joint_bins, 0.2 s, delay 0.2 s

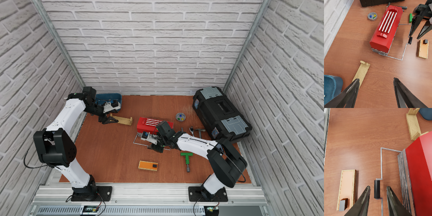R joints 43 90 50 -12 -21 -30, 240 5 98, 17 65 -74, 98 -20 5, 33. L joints 2 101 91 -69 40 78, 369 210 207, 18 -64 -75, -98 -17 -9, 59. Camera -123 -59 886, 64 0 -77, 0 -100 1

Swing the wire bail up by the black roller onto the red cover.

128 131 128 127 127 127 93 129 131 126 129 128 128 174
